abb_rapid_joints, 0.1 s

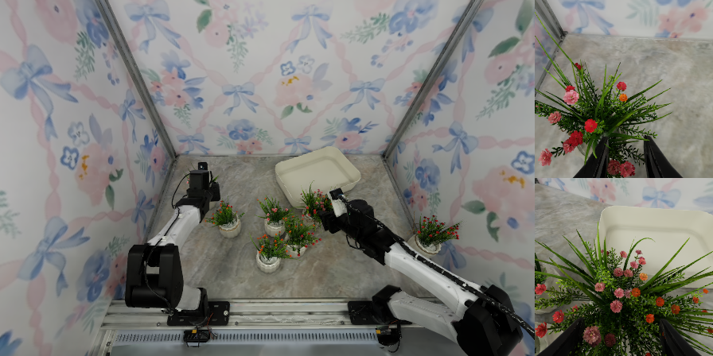R joints 30 62 36 -6 6 0, 310 -151 163, 78 33 -53, 41 -91 4, 64. L joints -2 83 54 -9 -7 -4, 423 311 151, 78 9 -62, 10 -100 -1, 35. Camera -111 79 884, 62 -1 -78, 0 -100 0
T_ROB_R: MoveAbsJ [30.1,61.8,36.1,-6.1,5.9,0.1], vmax, fine, tool0;
T_ROB_R: g_MoveTo 64.0;
T_ROB_L: MoveAbsJ [-2.0,83.2,53.8,-8.8,-6.8,-4.0], vmax, fine, tool0;
T_ROB_L: g_MoveTo 34.6;

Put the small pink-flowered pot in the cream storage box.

T_ROB_R: MoveAbsJ [42.6,72.1,46.0,-13.0,9.3,4.0], vmax, fine, tool0;
T_ROB_R: g_MoveTo 48.7;
T_ROB_L: MoveAbsJ [-1.6,83.5,54.1,-11.5,-5.9,-4.6], vmax, fine, tool0;
T_ROB_L: g_MoveTo 33.8;
